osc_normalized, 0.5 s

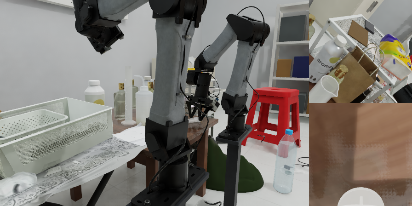R 185 -264 27, 9 24 -97, -91 42 2, 62. L 372 36 343, 35 -92 -15, -71 -37 60, 57. Camera -215 582 263, 59 -79 -19, -80 -60 0

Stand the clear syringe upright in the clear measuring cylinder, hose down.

[-0.003, -0.001, 0.004, 0.002, -0.003, -0.002, -0.35, 0.000, 0.000, 0.000, 0.000, 0.000, 0.000, -0.23]
